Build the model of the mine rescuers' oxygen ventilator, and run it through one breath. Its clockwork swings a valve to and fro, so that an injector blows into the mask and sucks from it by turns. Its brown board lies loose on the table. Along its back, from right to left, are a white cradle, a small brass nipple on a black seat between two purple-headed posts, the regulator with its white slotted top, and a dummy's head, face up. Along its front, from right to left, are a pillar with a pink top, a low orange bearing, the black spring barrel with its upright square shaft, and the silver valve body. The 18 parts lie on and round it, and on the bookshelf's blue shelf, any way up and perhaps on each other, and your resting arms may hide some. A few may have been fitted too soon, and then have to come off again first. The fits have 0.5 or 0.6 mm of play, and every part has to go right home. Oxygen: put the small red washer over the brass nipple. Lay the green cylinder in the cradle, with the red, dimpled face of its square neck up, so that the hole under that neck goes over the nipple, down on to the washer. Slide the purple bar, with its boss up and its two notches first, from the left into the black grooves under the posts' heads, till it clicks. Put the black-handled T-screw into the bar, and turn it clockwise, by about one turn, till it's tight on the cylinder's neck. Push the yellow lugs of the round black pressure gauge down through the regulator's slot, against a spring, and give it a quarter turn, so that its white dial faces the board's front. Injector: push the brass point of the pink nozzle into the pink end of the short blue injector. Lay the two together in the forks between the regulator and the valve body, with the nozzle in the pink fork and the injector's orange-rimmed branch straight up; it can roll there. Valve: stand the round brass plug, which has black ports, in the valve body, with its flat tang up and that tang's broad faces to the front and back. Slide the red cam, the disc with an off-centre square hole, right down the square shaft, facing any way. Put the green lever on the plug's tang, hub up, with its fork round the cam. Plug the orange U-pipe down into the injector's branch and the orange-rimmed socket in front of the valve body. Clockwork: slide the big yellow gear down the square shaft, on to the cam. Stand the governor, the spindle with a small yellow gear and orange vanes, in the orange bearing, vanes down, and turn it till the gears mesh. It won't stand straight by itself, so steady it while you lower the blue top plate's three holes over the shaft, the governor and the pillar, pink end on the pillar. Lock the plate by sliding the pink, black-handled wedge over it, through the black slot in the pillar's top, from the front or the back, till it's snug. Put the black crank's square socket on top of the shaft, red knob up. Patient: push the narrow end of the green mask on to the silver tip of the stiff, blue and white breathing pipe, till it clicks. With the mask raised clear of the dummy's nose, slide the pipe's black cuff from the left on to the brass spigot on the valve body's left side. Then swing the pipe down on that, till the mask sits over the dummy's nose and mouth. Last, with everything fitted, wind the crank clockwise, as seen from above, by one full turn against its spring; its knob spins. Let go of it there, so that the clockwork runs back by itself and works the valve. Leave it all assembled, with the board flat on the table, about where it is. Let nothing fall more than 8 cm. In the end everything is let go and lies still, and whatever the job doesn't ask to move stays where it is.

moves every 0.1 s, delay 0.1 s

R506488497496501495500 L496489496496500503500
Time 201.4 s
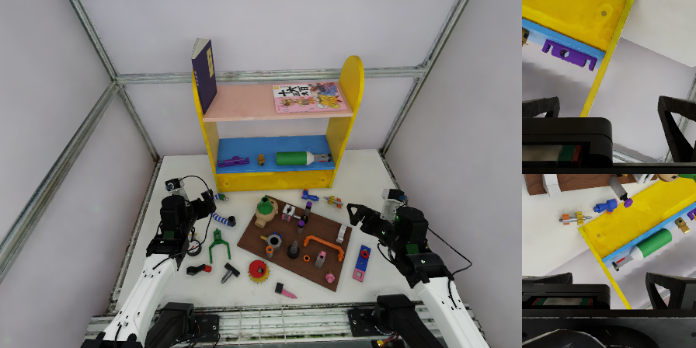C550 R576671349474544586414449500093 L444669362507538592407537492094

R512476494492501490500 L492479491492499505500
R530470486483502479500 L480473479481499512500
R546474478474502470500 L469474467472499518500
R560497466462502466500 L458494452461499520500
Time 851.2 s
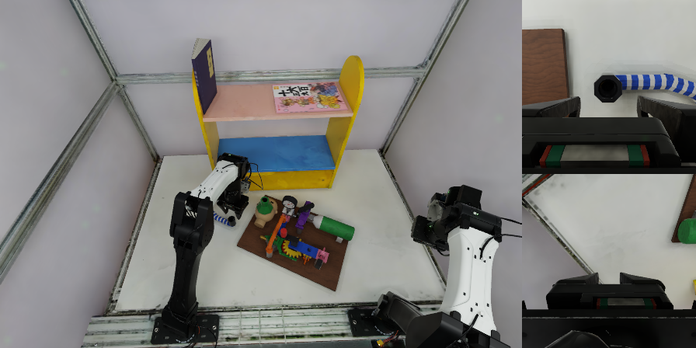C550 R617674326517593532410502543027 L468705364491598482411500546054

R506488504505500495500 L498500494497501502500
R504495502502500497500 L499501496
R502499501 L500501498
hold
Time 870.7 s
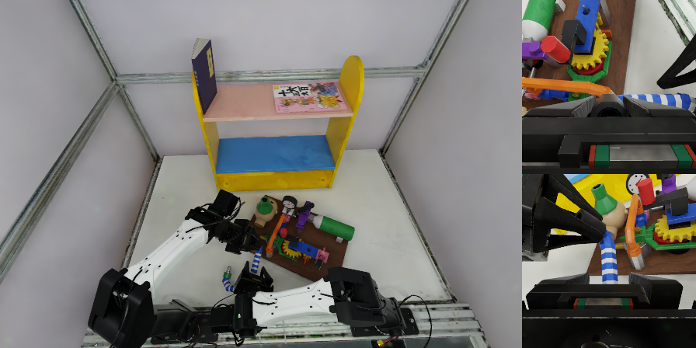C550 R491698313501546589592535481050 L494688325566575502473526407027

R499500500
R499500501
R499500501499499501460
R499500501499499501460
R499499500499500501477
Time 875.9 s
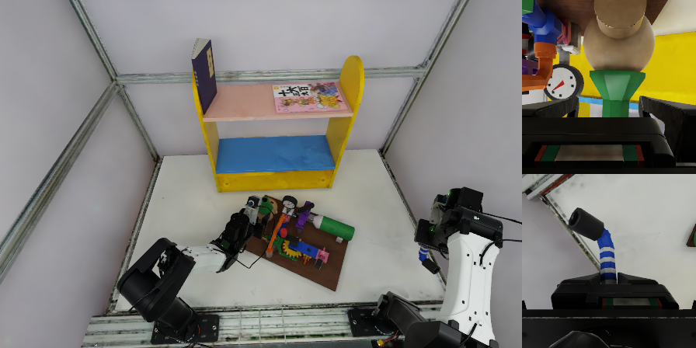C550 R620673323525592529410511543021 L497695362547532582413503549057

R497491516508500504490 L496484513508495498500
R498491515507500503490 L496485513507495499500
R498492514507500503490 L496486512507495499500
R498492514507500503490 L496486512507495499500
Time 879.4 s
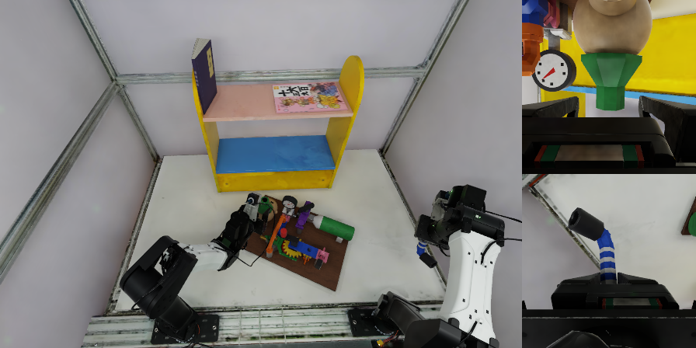C550 R620672326523591534410507544021 L496692365545528585411501546057

R499497506 L500498501
R499497506 L500498501
R499498504
R499500503
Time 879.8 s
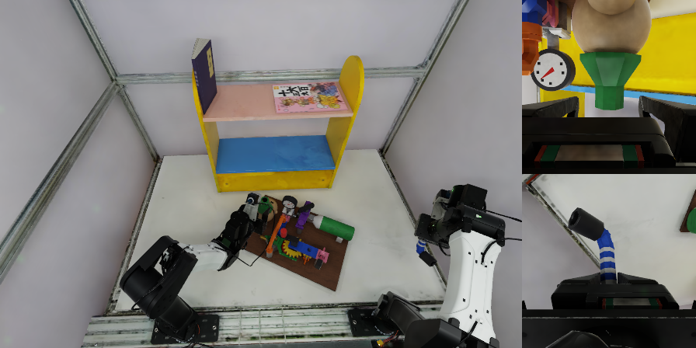C550 R620671327523591536411505544021 L496692365544528585411501546057

hold
hold
hold
hold
hold
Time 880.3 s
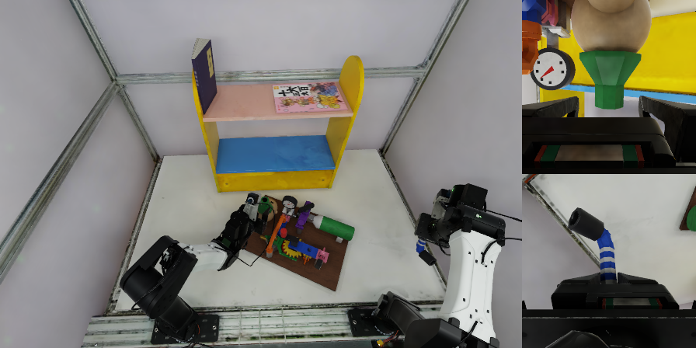C550 R620671327523590536411505545021 L496691365544527585411501546057

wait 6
L501501502
L502501505
L503502507
L504502508
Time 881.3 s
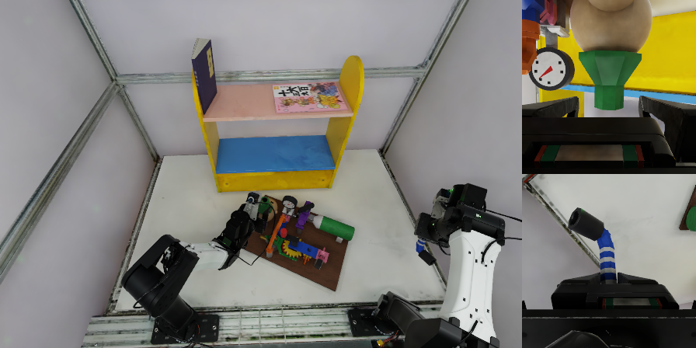C550 R620671327523590536411505544021 L497692367544527586411501545057

L504502507500499499500
L504502506
L504501506
L504501506
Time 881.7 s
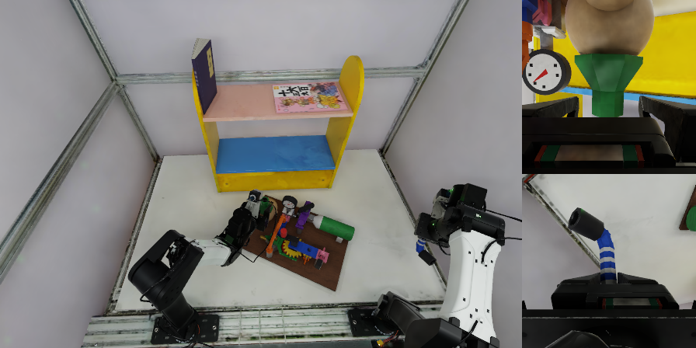C550 R620671327523590536411505544021 L498693369543527586411501545057

L504501507
L504502507
L504502507
L503501504
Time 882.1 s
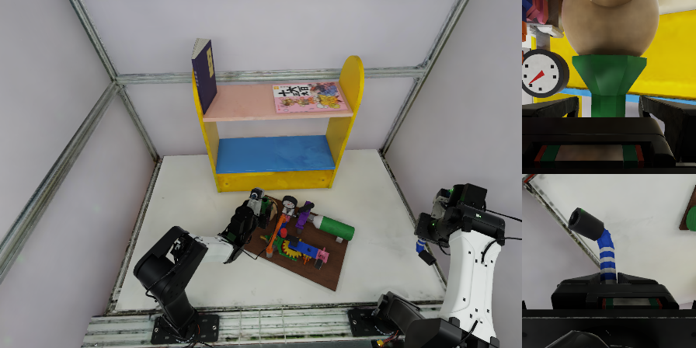C550 R620671327523590536411505544021 L499693372543527586410501545057

L501501502
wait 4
L501502500
L502503501500502500500
L502502501500502500461
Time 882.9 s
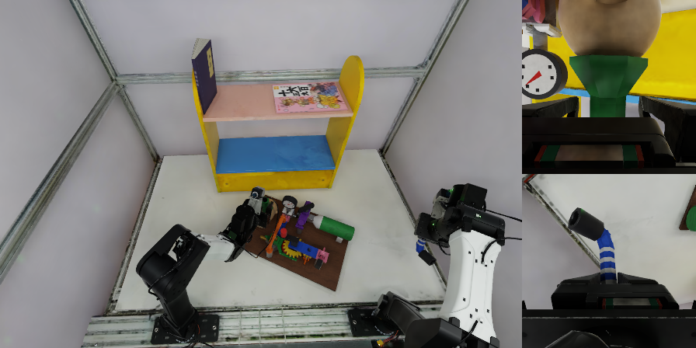C550 R620671327523590536411505544021 L500693372543527586410501544057

L502500501500501500461
L503498500501501500479
L502500499500501500486
L502500499500501500486
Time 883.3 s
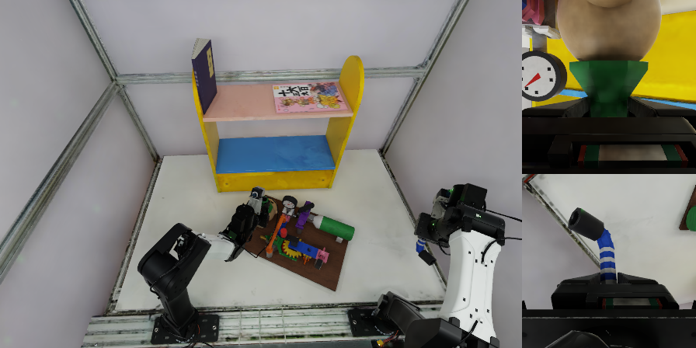C550 R620671327523591536411505544021 L500694373543526586411502545033

L502500499500501500486
L502499499
L502499499
hold
L501499499
L501498499
L501498499
L501492499
L500486499
L500473499
L500460498
L500463498
L499476498
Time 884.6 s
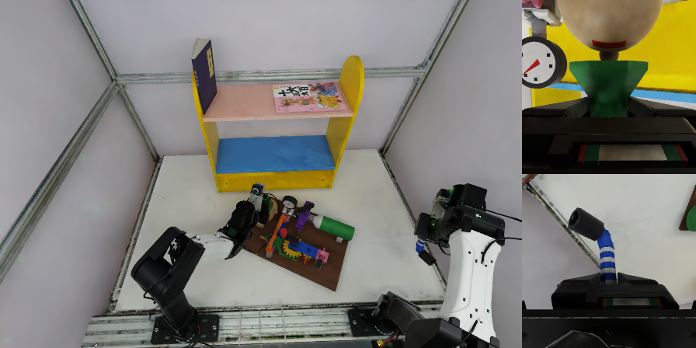C550 R620671327523591536411505544021 L500685374544525586411502545033

L498496497
L497504497497500503490
L498501497
L498498498
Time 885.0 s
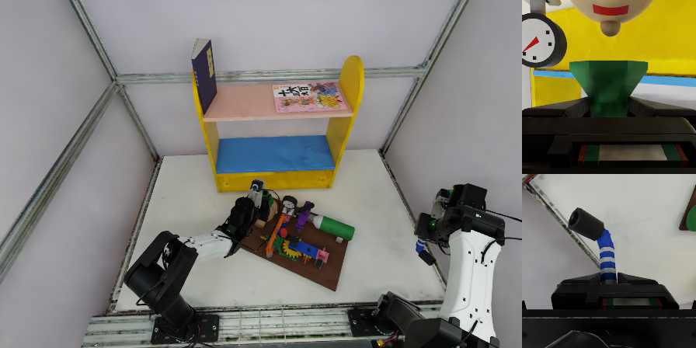C550 R620671327523591536411505544021 L500685373544527586411502545033

L499496498
L499495498
L499495498
L499495498
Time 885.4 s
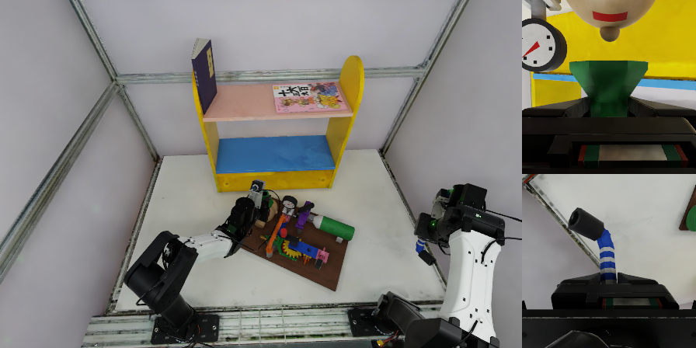C550 R620671327523591536411505544021 L500685373543528586411501545033

L499494498
L499494498
L499494498
L499494498
L499494498
L499494498
L500494499
L500495499
L500497499
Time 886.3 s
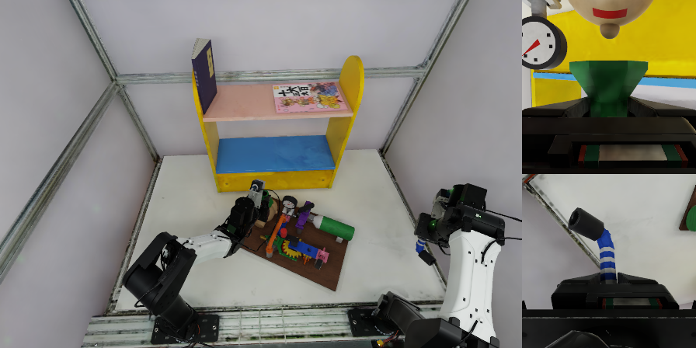C550 R620671327523591536411505544021 L500684373543527586411501545033

L500497499
L500497500
L500497500
L500497500
L500497500
L500497500
R495489501501498500490 L497487499504502504490
R490478503503497500490 L495478499508505509490
R473464507508491500490 L490476498516510519490
R458455511513486500490 L487481497523514527490
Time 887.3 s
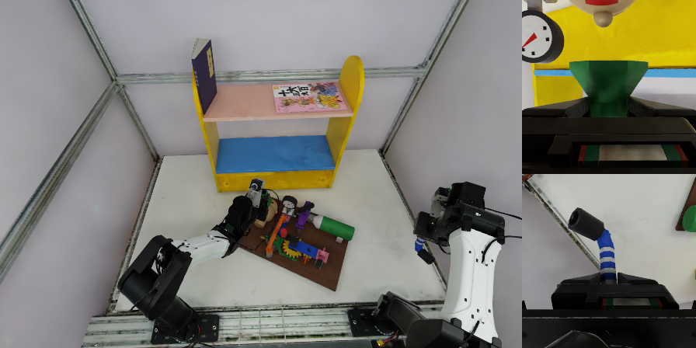C550 R617667329521590539409504540021 L498679373545524586412493547033

R444459512515481503490 L486494495527516534490
R439464511515478505490 L486505491530517538490
R438473511514477507490 L488509488532517539490
R437477514512476507490 L490506487535517539490
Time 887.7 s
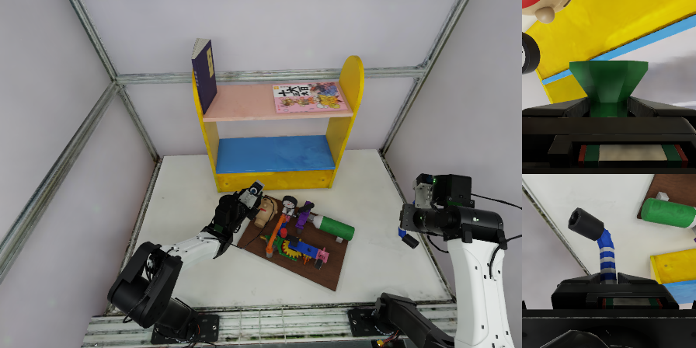C550 R597657334506583555401498514021 L491678372550520585429453552033

R436482517512475507490 L491502483538517537490
R435483521512474507490 L492501479540516537490
R436488523513472506490 L503495466531515527490
R437493523513468504490 L515486456522514517490
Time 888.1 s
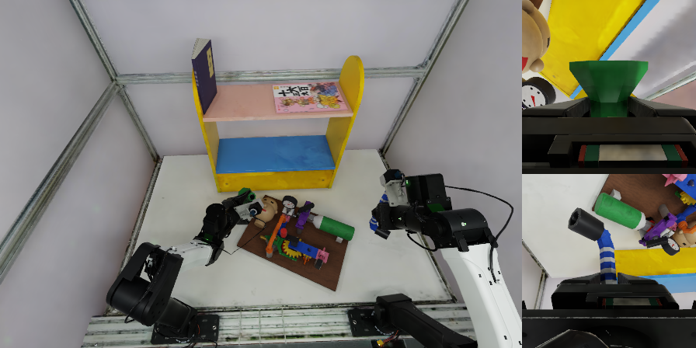C550 R575654337482578560402492482021 L487680367556512582459418540033

R441498522514465501490 L519481460513510508490
R444499522517463499490 L518482469508507504490
R448500521520461498490 L509502484500503503490
R450498518523460497490 L503518494495500504490
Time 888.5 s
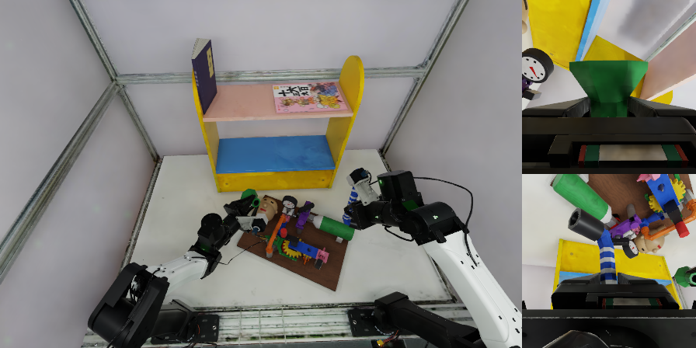C550 R558659342462574555414494449021 L492669357565501576466411530033

R453497518526459497490 L500522498494499504490
R454497517527458496490 L500520498495499503490
R456499515529459496490 L500518498495499502490
R457498514530459497490 L500517498495499502490
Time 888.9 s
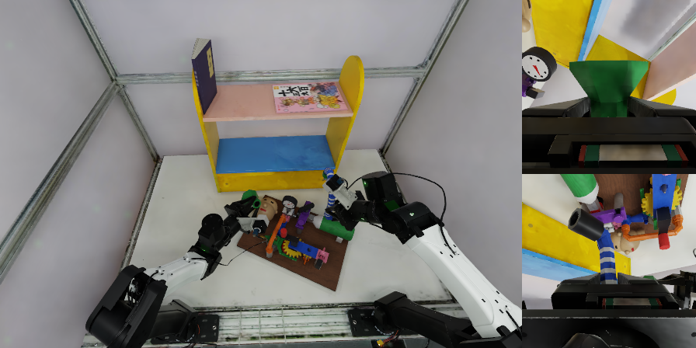C550 R546664346445567550440509421021 L492670357564503577468410530033

R459499512532459497490 L500517497495499502490
R460499512533459498490 L500517497495500502490
R461500510535460499490 L501516497496500502490
R462501509536460499490 L501515497496500501490
